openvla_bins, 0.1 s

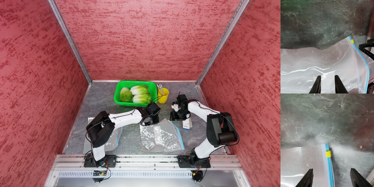R 269 205 896, -22 58 78, 97 3 25, 59. L 111 210 840, 43 40 81, 90 -27 -34, 23. Camera 882, 1 -63 -78

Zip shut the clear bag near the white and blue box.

128 129 129 128 128 128 152 128 128 128 128 128 128 66
